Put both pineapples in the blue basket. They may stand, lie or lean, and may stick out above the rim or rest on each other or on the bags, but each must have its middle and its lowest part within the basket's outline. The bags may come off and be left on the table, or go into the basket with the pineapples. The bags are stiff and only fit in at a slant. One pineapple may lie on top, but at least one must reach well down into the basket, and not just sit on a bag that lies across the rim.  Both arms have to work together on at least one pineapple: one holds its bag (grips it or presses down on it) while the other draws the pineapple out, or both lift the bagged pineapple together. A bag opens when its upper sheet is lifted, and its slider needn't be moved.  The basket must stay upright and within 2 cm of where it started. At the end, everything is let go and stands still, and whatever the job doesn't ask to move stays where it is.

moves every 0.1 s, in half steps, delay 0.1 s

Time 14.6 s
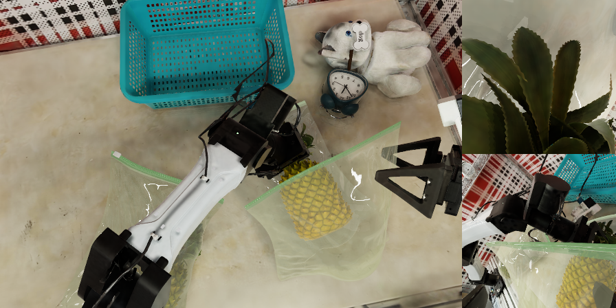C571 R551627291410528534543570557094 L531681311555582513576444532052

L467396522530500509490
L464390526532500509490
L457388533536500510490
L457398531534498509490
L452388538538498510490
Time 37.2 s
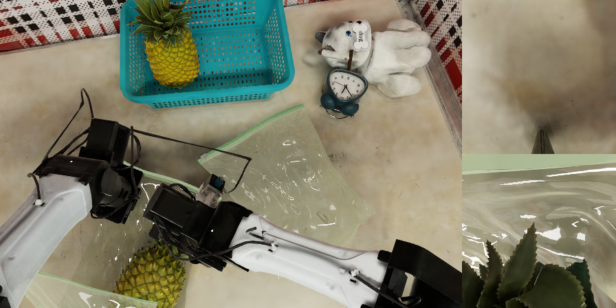C571 R471684273457590508580542458080 L447689293501600510538490592000

R492506499 L501530508
R494506499 L499530508
R493506497 L499530508
R496506499 L499530508
R498504498 L501530508
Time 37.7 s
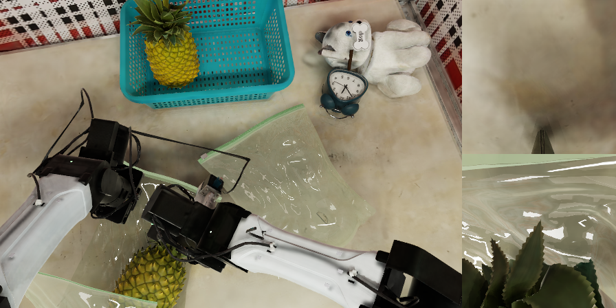C571 R470684273457590508580542457080 L447689293501600510538490592000

L501530508
L501530508
L501530508
L501530508
L499530508
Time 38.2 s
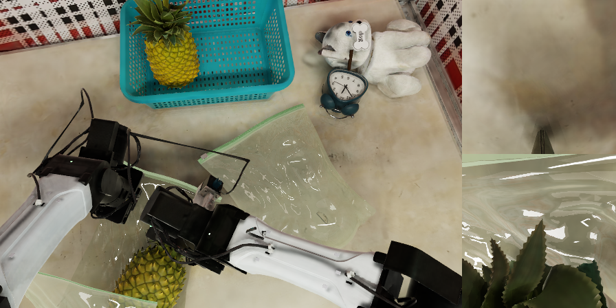C571 R470684273457590509579543457080 L447689293501600510538490592000

R502502500500500498460 L499530508
R502502500500500498460 L499530508
R502502498500500498460 L501530508
R502502498500500498460 L501530508
R502502498500500498460 L501530508
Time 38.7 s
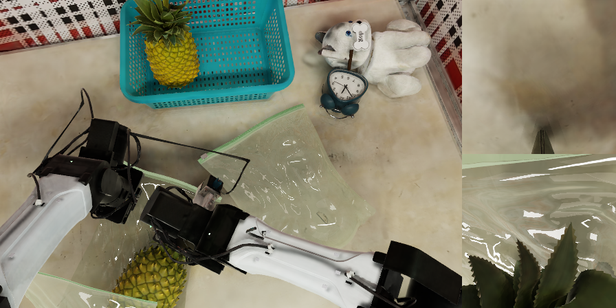C571 R470684273457590510579543457052 L447689293501600510538490592000

R502502498500500498460 L501530508
L501530508
L499530508
L499530508
L501530508
L501530508
L501530508
L499530508
L499530508
R511472504508496499490 L499530508
R520446511517494495490 L501530508
R539416518529492493490 L501530508
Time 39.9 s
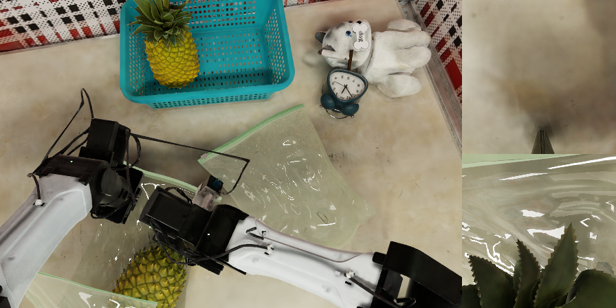C571 R470684273457590510580542457052 L447689293501600510538490592000

R555390525539488492490 L501530508
R570372533546488495490 L501530508
R577364534550486498490 L499530508
R588370540552486496490 L501530504
R593376548556486493490 L501530504
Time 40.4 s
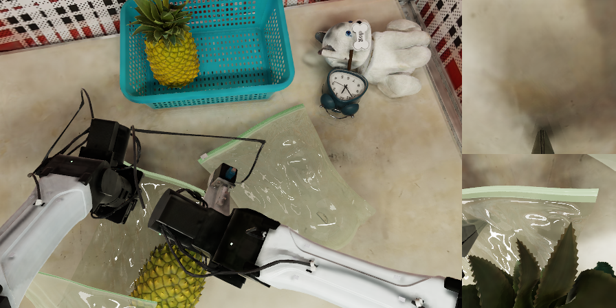C571 R481669276464589526586543472052 L447689293501600510538490592000

R588380565555486491490 L501530504
R584380579555486491490 L501530504
R571380600556486493490 L501530504
R562378607556486493490 L501530504
R549374616556484493490 L499530504
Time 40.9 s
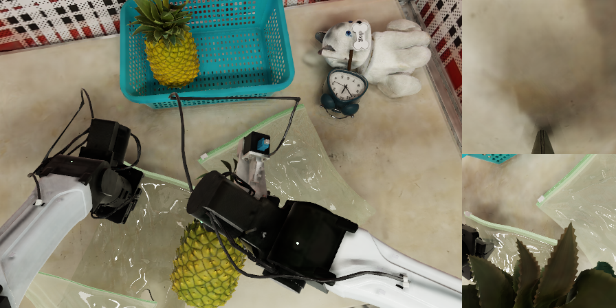C571 R496651288468582548591540492052 L447689293501600510539490592000

R536362622556484497490 L499530504
R519378590545486503490 L501530504
R517374590547486504490 L501530504
R520370598549484504490 L501530504
R523356616555484503490 L501530504
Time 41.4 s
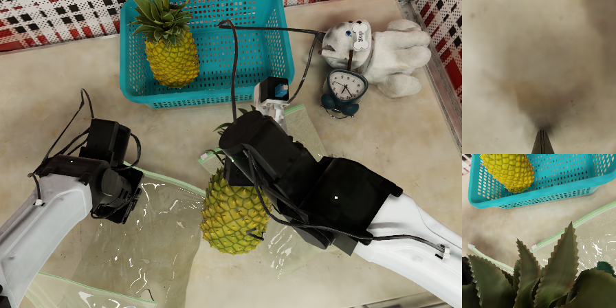C571 R504638305471573561595532507052 L447689293501600510539490592000

R516374595546488509490 L501530504
R509378594548486506490 L501530504
R500398587543484503490 L501530504
R497400594545482503490 L501530504
R500396599547484504490 L501530504
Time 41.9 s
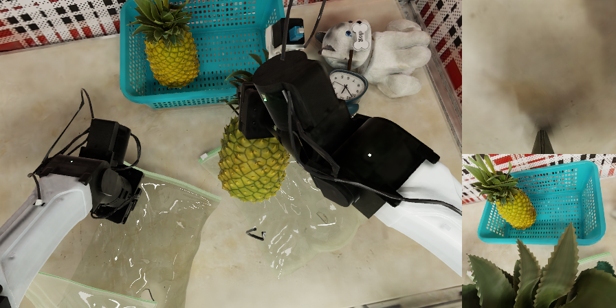C571 R509625323470562573595525519052 L447689293501600510539490592000

R496398600552484506490 L501530504
R486398602554482505490 L501530504
R482400600554482507490 L501530504
R478404601556484507490 L499530504
R476406601558484507490 L499530504
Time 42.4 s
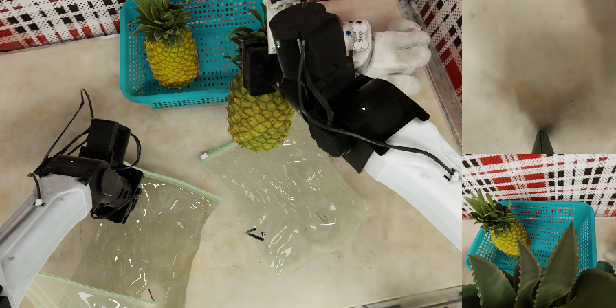C571 R509621340467551580594516529052 L447689293501600510539490592000

R474404604560484506490 L501530504
R480404576552486510490 L501530504
R484402576552486510490 L501530504
R485398580556486509490 L501530504
R479396595560486508490 L501530504
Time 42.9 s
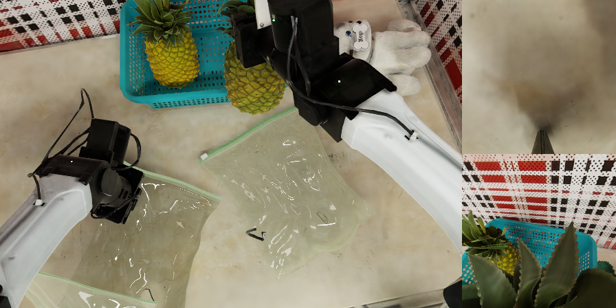C571 R506622356463539584593506537052 L447689293501600510539490592000

R482416598560486506490 L501530504
R483430594560486504490 L501530504
R487430571554488505490 L501530504
R491440556550488508490 L501530504
R493448544548490510490 L501530504
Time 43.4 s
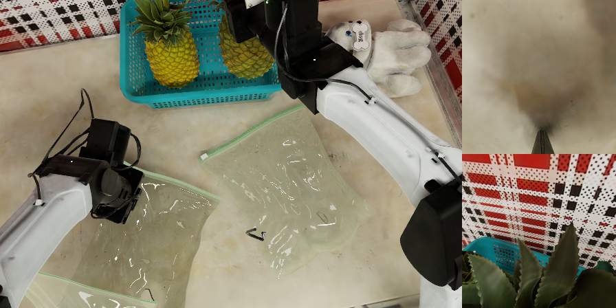C571 R502627373459527587590496543052 L447689293501600510539490592000

R496442537547490513490 L501530504
R499464529540494512490 L501530504
R503486520534494513490 L501530504
R507498515530496511490 L499530504
R506506513528496512490 L501530504
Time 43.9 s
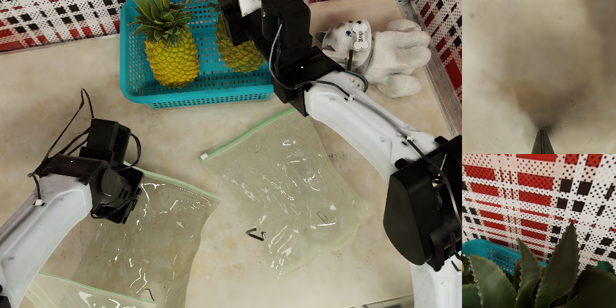C571 R500636378456519588589492546052 L447689293501600510539490592000

R508496513528496512490 L501530504
R510480511528498512490 L501530504
R510466511528498512490 L499530504
R510456509526498510490 L501530504
R511466508524498508490 L501530504
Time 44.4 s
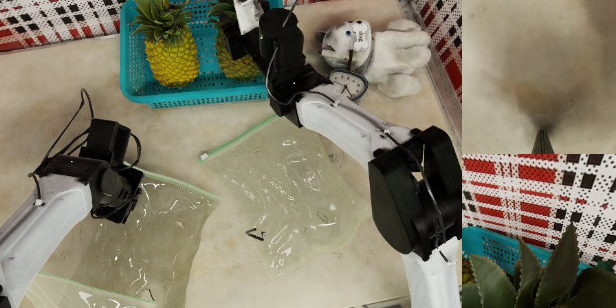C571 R499646379456516588589492546052 L447689293501600510539490592000

R511474506522498509490 L501530504
R511480506519498507490 L501530504
R511486506517498505490 L501530504
R513492504515498506490 L501530504
R513498504513498504490 L501530504
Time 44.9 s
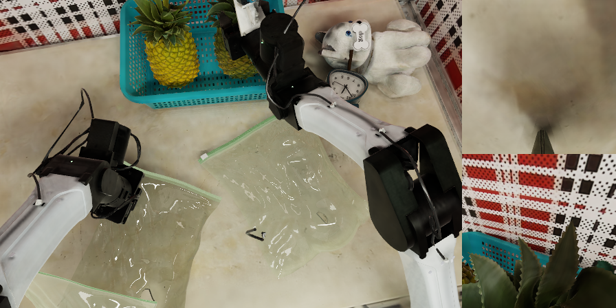C571 R499646380455511589589492545052 L447689293501600510539490592000

R513502504512498502490 L501530504
R513504504511498502490 L499530504
R513504504508498501490 L499530504
R513504504506498501490 L501530504
R513504504506498501490 L501530504
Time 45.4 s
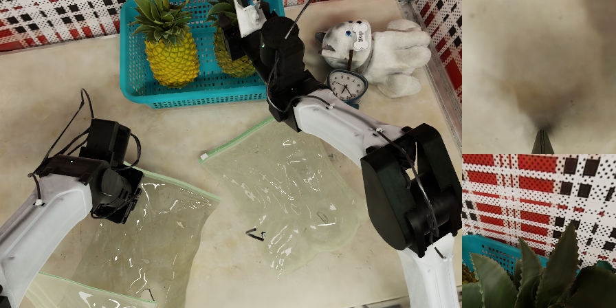C571 R499645380455508589589492545052 L447689293501600510539490592000

R513504504506498501490 L501530504
R513504504506498501490 L501530504
R513504504 L501530504
R511504502 L501530504
R509506503 L501530504
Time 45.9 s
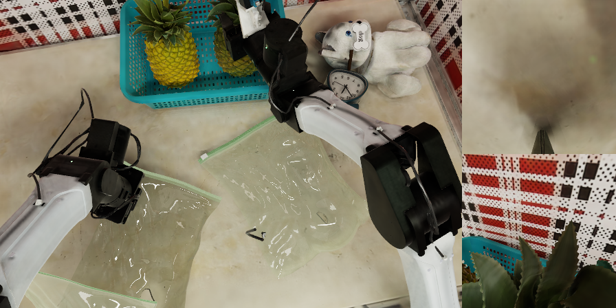C571 R500645380453505588588492547052 L447689293501600510539490592000

R507506503 L501530504
R507506503 L499530504
R507506503 L499530504
R505506503 L501530504
R505506503 L501530504
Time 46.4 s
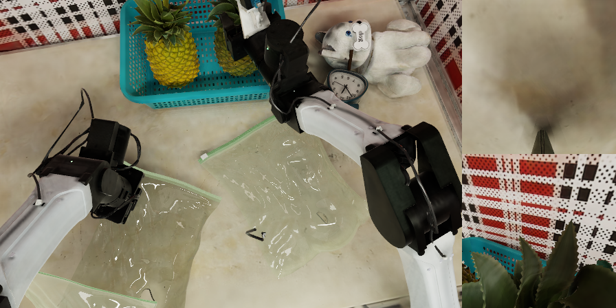C571 R500645380453504588588492547052 L447689293501600510539490592000

R505506503 L501530504
R504506501 L501530504
R504506501 L501530504
R504506501 L501530504
R504506501 L501530504
R502506502 L501530504
R502506502 L499530504
R502506502 L499530504
R502506502 L501530504
R502506500 L501530504
R502506500 L501530504
R502498500 L501530504
R500492500 L501530504
R500492500498500498540 L501500504
R500494500498500498540 L501470504
R500490500498500500536 L501452506
R500444474505496507505 L499416506
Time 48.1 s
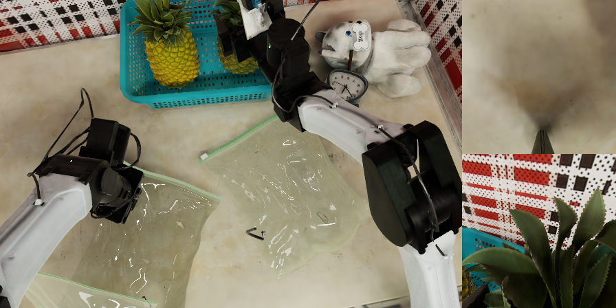C571 R503649381456510589589489545091 L447688294501600509539491592000

R499404447508494511500 L499386504
R509368417512492512500 L500362500
R503354433517494515500 L499388496
R491352457521494519500 L498430488
R496348450524494520500 L497430480494502501500
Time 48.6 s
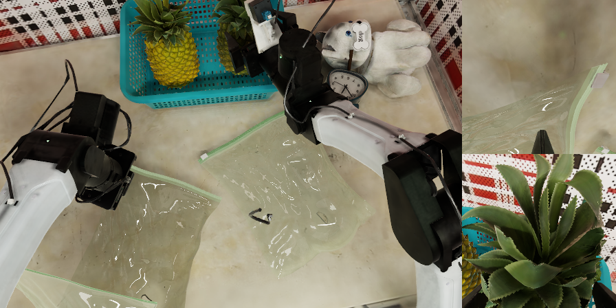C571 R508650373457518589589488545094 L447672297502599512539489591000

R502366439519492517500 L497446484494502501500
R503364433519492517500 L499450494
R493358455524492520500 L499472492
R490368461524492520500 L498480490
R488384462521492519500 L499478496
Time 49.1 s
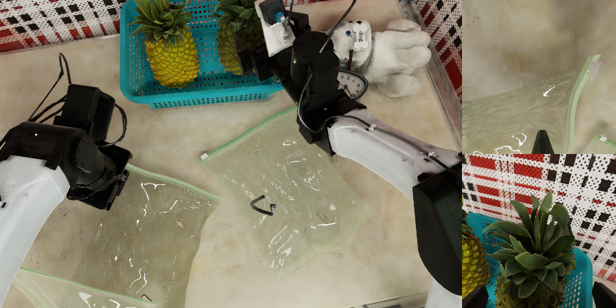C571 R512643366458517589589488545094 L447667295501600508539492592000

R489392459519492519500 L500478502
R488384462521492519500 L501480504
R488376463524492520500 L501486504
R486378466524492520500 L500492502
R486382466522492521500
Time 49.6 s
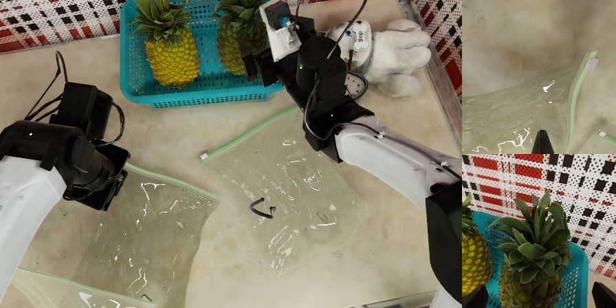C571 R513642362458518589589488545094 L447664294501600509539492591000

R486384466522492521500
R485386470521492519500
R484388474521492519500
R480392477521492519500
R480398477521492519500
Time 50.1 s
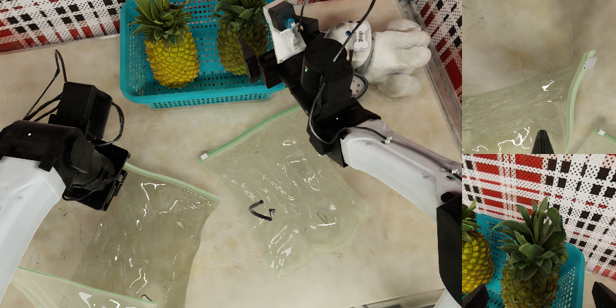C571 R514640360458517589589487545094 L447664294501600509540491591000

R480398479519492519500
R485406482519494519500
R486424486517494515500
R486454490510496513500
R487484496503496506500
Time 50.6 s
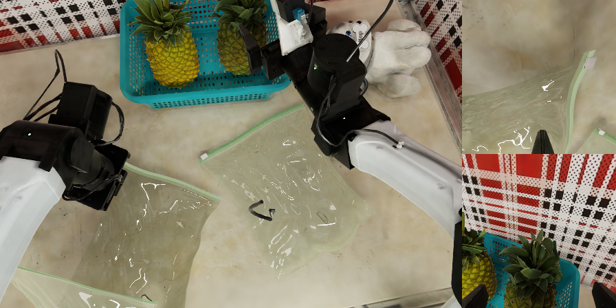C571 R514628359456507590589489544094 L447664295501600509540491591000

R492500499
R496502501
R500502502
hold
hold
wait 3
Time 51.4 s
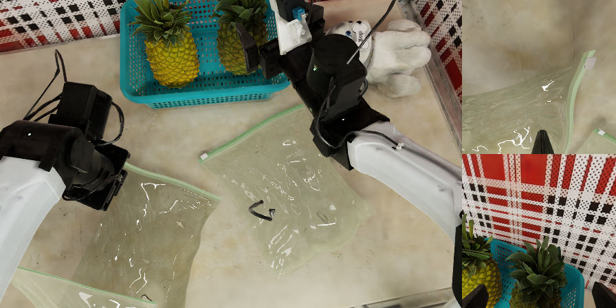C571 R513626358455505589589491545094 L447664295501600509540491591000

R500504502
R500506502
R500506502
R500506502
R500506502
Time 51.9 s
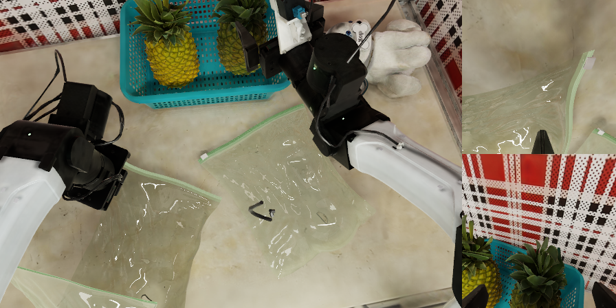C571 R513626358455505589589491545094 L447664295501600509540491591000

R500506502
R500504502
R500504502
R500504500
R500504500
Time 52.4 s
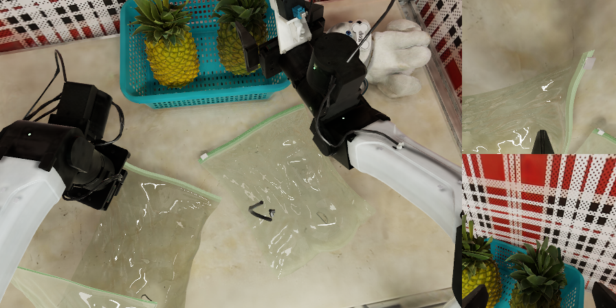C571 R513626358455506589589491545094 L447664295501600509540491591000

R500504500
R500504500
R500504500
R500504500
R500504500
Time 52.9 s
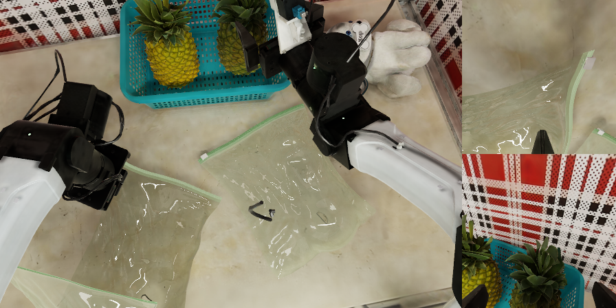C571 R513626358455506589589491545094 L447664295501600509540491591000

R500504500
R500504500
R500504500
hold
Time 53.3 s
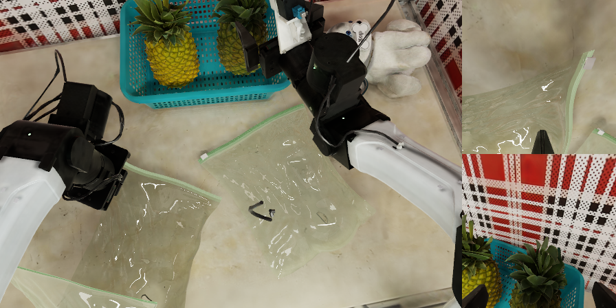C571 R513626358455506589589491545094 L447664295501600509540491591000

done
